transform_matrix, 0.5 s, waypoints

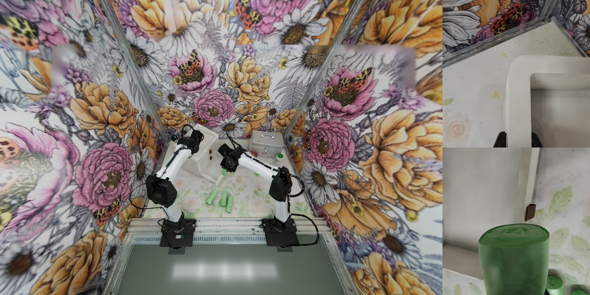R 319 11 156, 25 17 -96, -39 -88 -25, 27. L 388 306 261, 44 59 -68, 85 -51 11, 17. Camera -128 55 901, 65 -1 -76, -1 -100 1
right matrix: 0.887 -0.391 0.245 0.319 -0.435 -0.885 0.165 0.011 0.152 -0.254 -0.955 0.156; gripper: 0.027
left matrix: 0.279 0.854 0.439 0.388 0.628 -0.508 0.589 0.306 0.726 0.112 -0.678 0.261; gripper: 0.017

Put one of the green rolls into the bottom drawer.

right matrix: 0.825 -0.494 0.275 0.360 -0.565 -0.735 0.374 0.115 0.017 -0.464 -0.886 0.127; gripper: 0.010
left matrix: 0.278 0.854 0.440 0.388 0.628 -0.508 0.589 0.306 0.726 0.112 -0.678 0.261; gripper: 0.003
